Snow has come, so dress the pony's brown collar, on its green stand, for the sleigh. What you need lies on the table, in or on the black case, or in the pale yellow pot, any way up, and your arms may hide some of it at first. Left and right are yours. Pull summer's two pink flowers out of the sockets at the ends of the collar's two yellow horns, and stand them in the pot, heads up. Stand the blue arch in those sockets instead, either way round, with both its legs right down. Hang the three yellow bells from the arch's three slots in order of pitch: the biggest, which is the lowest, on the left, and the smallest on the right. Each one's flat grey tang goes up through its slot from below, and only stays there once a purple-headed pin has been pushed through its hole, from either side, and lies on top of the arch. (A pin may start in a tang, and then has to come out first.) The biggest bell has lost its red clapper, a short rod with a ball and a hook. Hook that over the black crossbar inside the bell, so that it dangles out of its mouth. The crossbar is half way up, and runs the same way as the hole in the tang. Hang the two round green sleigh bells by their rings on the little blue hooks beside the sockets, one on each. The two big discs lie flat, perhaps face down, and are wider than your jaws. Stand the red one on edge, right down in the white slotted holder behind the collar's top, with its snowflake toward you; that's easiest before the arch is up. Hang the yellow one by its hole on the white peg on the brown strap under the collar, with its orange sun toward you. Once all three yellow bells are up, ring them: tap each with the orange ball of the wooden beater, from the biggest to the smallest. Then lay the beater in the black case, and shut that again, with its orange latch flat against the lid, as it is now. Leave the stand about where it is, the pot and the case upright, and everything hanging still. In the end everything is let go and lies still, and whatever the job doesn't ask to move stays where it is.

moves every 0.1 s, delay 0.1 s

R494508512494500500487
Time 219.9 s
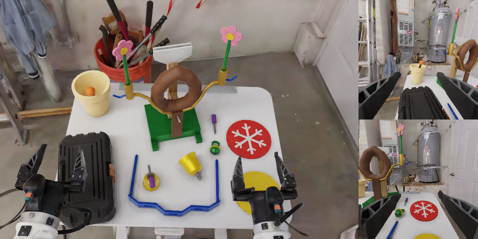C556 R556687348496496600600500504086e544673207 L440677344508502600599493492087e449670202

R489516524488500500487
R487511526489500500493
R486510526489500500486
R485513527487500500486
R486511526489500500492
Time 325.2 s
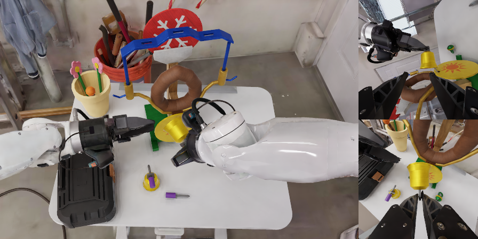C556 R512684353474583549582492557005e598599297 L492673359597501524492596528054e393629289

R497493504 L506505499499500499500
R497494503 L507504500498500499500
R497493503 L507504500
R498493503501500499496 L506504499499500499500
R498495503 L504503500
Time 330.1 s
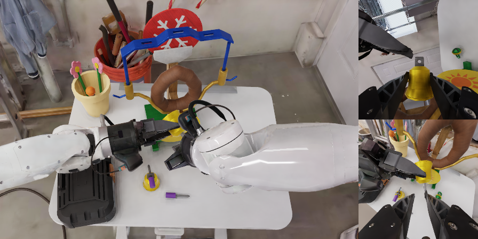C556 R508679346477580556586491550022e595598298 L507677360596500526493597525046e399634295

R481525481501509503500e478523525
R482523481501507503500e478525522
R481524480500507503500
R481523483501508503500
R482522484501507503500
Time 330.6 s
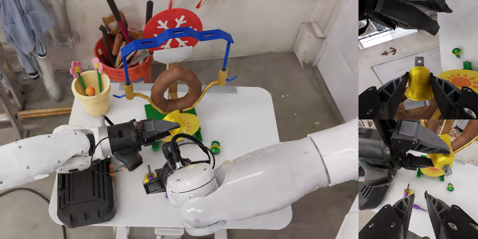C556 R499691337482577561594495534022e583608309 L507677360596500526493597525046e399634295

R490514489501504501500
R492511491500503501500
R492511493501504501500e477501510
R492511492501504501500e475498510
R495508495
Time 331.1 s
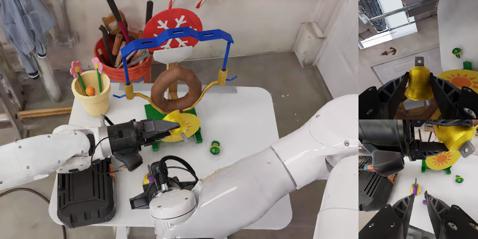C556 R494697332484576564596498527022e571613315 L507677360596500526493597525046e399634295

R496507496500502500500
R496506497500503501500e482495505
R495505497e480491506
R496504498502501500500
R497505497501502500500
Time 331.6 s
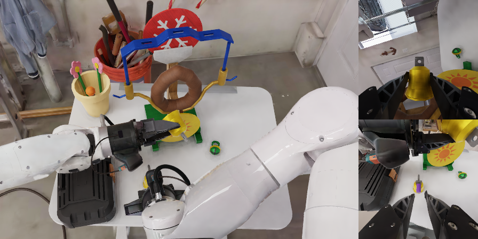C556 R492700330485575565597499523022e563611317 L507677360596500526493597525046e399634295

R498504497
R499502499e488490502
Re489489502
R500498503
hold
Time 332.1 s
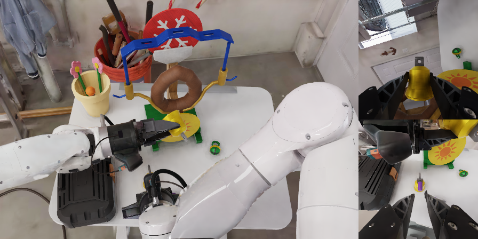C556 R491701329486575565597499523022e559610318 L507677360596500526493597525046e399634295

hold
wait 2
R499507507501500501500
R498514514502500501500
R500519517503500500500e490504502
R499519517e489504502
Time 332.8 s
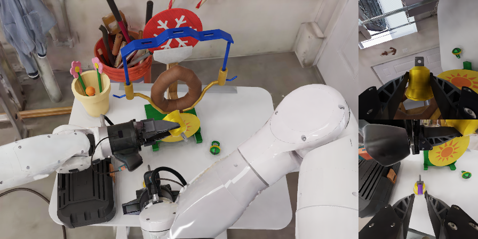C556 R490706334485573567597500523022e558611318 L507677360596500526493597525046e399634295

R501511510
R502505503
R500502499500500500479
R500501499500500500479
R500501499500500500488
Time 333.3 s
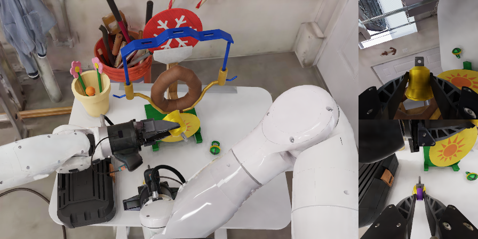C556 R490708337485572568597499522013e556612318 L507677360596500526493597525046e399634295

R501501499500500500488
R501501499500500500488
R502500494
R503500488
R503500483
R503501481
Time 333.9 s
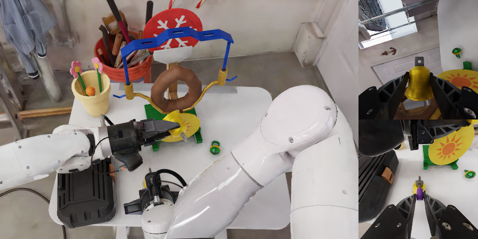C556 R491708333485572568598499522013e555611318 L507677360596500526493597525046e399634295

R503497481e487491501
R503492483e487487501
R502477489
R502467492
R498476497
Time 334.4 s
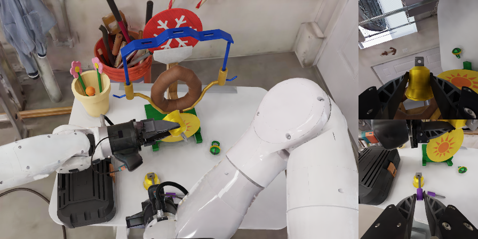C556 R493701325486573567598499522013e552607318 L507677360596500526493597525046e399634295

R498491500
hold
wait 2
R501485506501502501490
R503471511502504501490
R503464514503504502490
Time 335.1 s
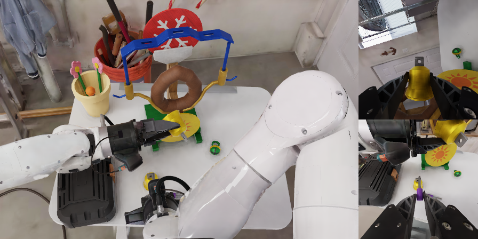C556 R494693327487572569598499519013e555600317 L507677360596500526493597525046e399634295

R501478508e501474494
R501479509501502501490e499471493
R503471512502503501490
R502463515503504503490
R501477509502503501490
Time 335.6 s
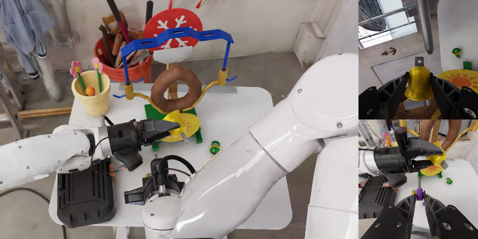C556 R496679332489570571599501514013e561589313 L507677360596500526493597525046e399634295

R502476510501503502490e507476488
R504470511500503503490e515472483
R504462516502503504490
R502477509501501503490
R502477509500501503490
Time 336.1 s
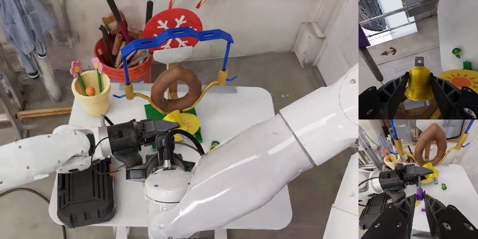C556 R497666338490569572599505509013e570580306 L507677360596500526493597525046e399633295

R506472510498501504490e526488481
R505466513499501506490e529489478
R508459516499501508490 L496483500498499497490
R510453518497500510490 L492467500497498493490
R509457518498499510490 L490458500498497491490
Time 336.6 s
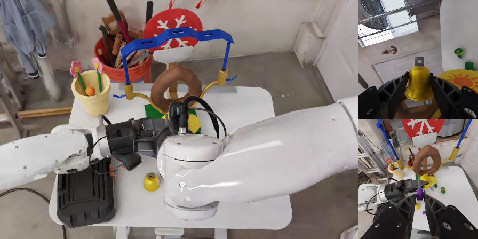C556 R501650343483572567598515508013e586579297 L505671360596497528497597522046e397632293

R507464515499499509490e532521483 L491459498497498491490
R506471512499498508490e525523489 L493465498497498493490
R505473512499498508490 L495471499498498494490
R505475511499498507490 L496476499498498494490
R505475512499498507490 L496478500498498494490e494503491
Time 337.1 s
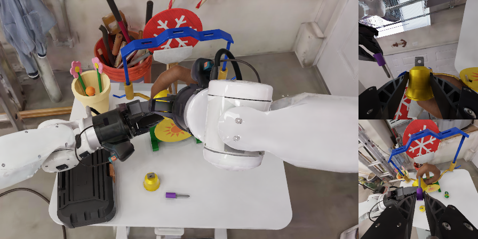C556 R504635349471571564595529512013e600586288 L501654359593485533509598517046e392629288

R504476511500498507490e512516494 L496480499498498493490e494505491
R504477511500498507490e510517496 L496481499497497492490
R504481509499497506490 L496482499496496491490
R504482509499498506490 L496481499496497490490
R503484508500498505490 L497483499495497490490
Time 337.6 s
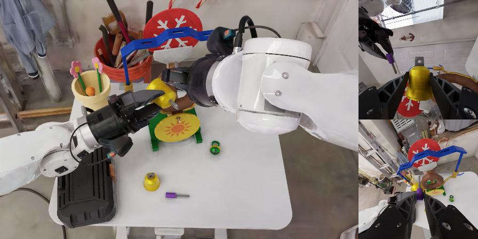C556 R506624354460569561591539516013e605591285 L499645359588474539523596512046e390630284

R503485507500498504490 L497483500495495489490
R503487506500499504490e503509501 L498485499495495488490
R503488506500499504490e503510502 L498486498495496488490
R502491505499499503490 L498486498494495487490
R501491505499499503490 L499486499494495486490
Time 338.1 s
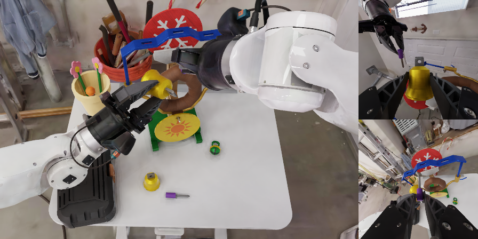C556 R507618357454567559588545518013e606594284 L496637360576460551543590507046e390633283

R501493504 L500487498493495485490
R501495503500499502490 L499487499493494484490
R501496502 L500488498493494484490e508519500
R501497502 L500490499493494484490e510521501
Re500507503 L499491499493494484490
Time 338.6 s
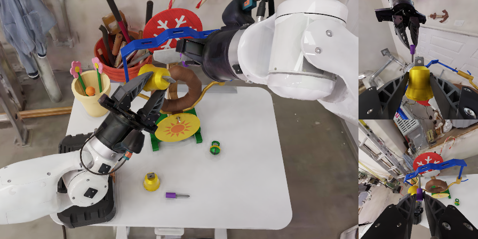C556 R508616358451566558586547519013e607594284 L495631360555447565567574504046e394640284

Re500508504 L500492499493494485490
L500493500493494485490
L499494500494495486490
L499496500494495487490
L499497501494495487490
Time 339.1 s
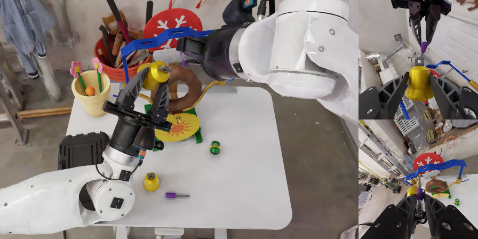C556 R508615358451565558586547519013e606596285 L494628361532444576584554505046e401650287

L499498501495495487490
L498500502495495488490
L499502503495496489490e517522495
Re500507503 L499503504495496490490e518523492
Re500508504 L498505505495496490490
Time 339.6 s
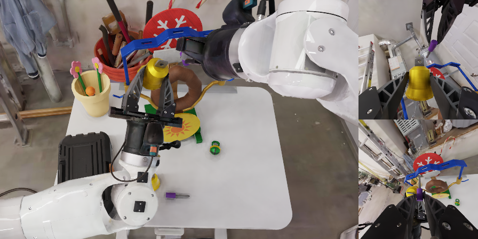C556 R508615358451565558586547519013e606596285 L494628362513446583593536508046e410659287

L497505504496495490490
L498507504496496491490
L498508505496497492490e517519489
L497510506496496492490e519522485
L497514506495496491490
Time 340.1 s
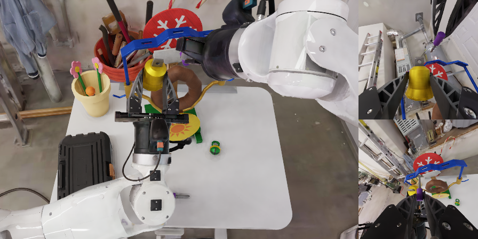C556 R508615358451565558586547519013e606597286 L492632364498451587597520513046e420668284

L497516508495496490490
L497518509495495489490
Re500507503 L497517511495495490490e527520483
Re500508503 L497515512496496491490e527520480
L494510515496496493490
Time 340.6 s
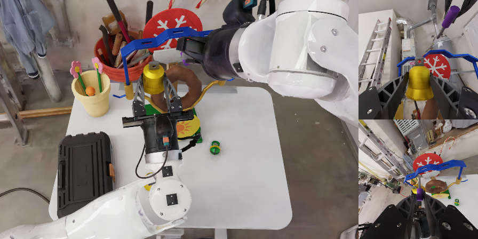C556 R508615358451565558586547519013e606599287 L491640369483460590598503520046e430675280

L496502516498498496490
L497498511
L498497508e508505494
L499496508e509506492
L498498508
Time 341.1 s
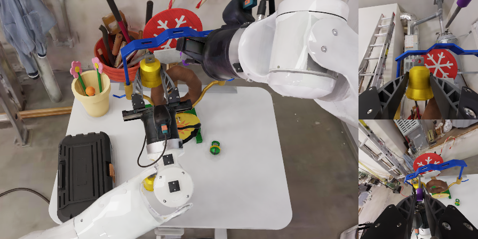C556 R508615358451565558586547519013e606599287 L489640375480462591598500521046e435677278

Re500507503 L498497507
Re500508503 L499496507
L499496507
L500496506
L500497503e505502497
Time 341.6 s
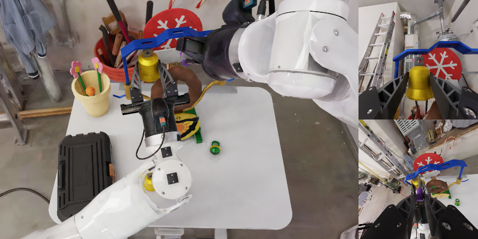C556 R508615358451565558586547519013e606601288 L488639378480463591598500522046e436677278

Le505503496
hold
hold
hold
hold
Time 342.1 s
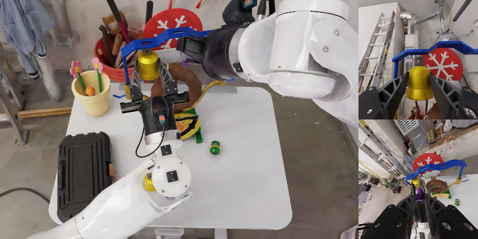C556 R508615358451565558586547519013e606601288 L488639378480463591598500522046e438678277

L501498499499499499490
L501496498
L500497499
hold
L499497500
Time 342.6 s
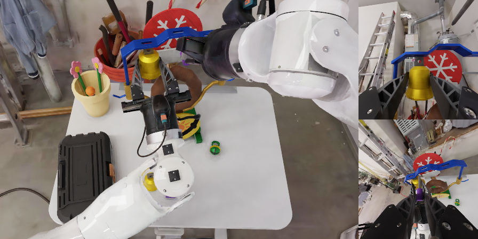C556 R508615358451565558586547519013e606601288 L489638378479463591598499522046e438678277

L499493500
L499489500
L499489500
L500488500e506501500
L500488501e507501500
